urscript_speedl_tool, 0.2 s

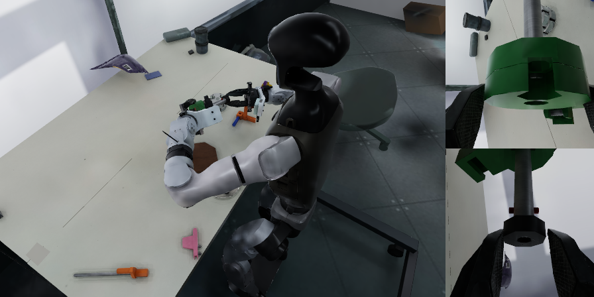R 21 656 754, -97 -9 -23, 5 -98 17, 29. L -74 635 667, 14 47 87, 30 82 -49, 68. Camera 825, 0 77 64, 100 0 0

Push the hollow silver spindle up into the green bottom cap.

speedl(in_tool([0.022, 0.002, 0.034, 0.00, 0.00, 0.00]), a=5) # right
rq_move(210) # right
speedl(in_tool([0.000, 0.000, 0.000, 0.00, 0.00, 0.00]), a=5) # left
rq_move(87) # left
